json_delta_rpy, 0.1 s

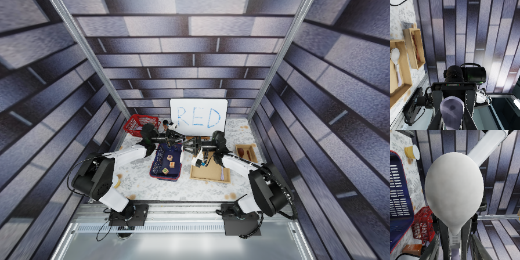R 271 -3 266, 0 100 -1, 1 1 100, 40. L 328 7 265, 0 -100 -1, 1 -1 100, 22. Camera -50 -58 799, 63 0 -77, -1 -100 0

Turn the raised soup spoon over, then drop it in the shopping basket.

{"right": {"position": {"x": -0.3, "y": -2.1, "z": 1.0}, "rotation": {"roll": 0.0, "pitch": -0.3, "yaw": 0.1}}, "left": {"grip": 0.00}}
